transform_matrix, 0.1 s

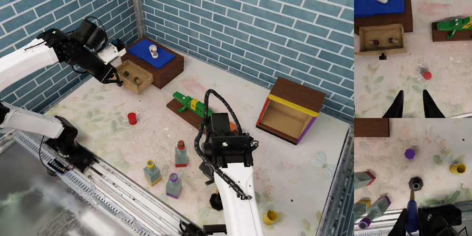R 150 -234 183, 30 -2 -95, -12 -99 -2, 17. L 253 267 214, 51 -9 -86, -19 -98 0, 30. Camera -164 -296 817, 51 35 -78, 57 -82 0
right matrix: 0.947 -0.119 0.299 0.150 -0.118 -0.993 -0.020 -0.234 0.299 -0.017 -0.954 0.183; gripper: 0.017
left matrix: 0.840 -0.186 0.510 0.253 -0.161 -0.983 -0.093 0.267 0.519 -0.004 -0.855 0.214; gripper: 0.030

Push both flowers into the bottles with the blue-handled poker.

right matrix: 0.910 -0.262 0.321 0.157 -0.251 -0.965 -0.074 -0.242 0.329 -0.013 -0.944 0.163; gripper: 0.003
left matrix: 0.840 -0.188 0.510 0.253 -0.162 -0.982 -0.095 0.267 0.519 -0.003 -0.855 0.213
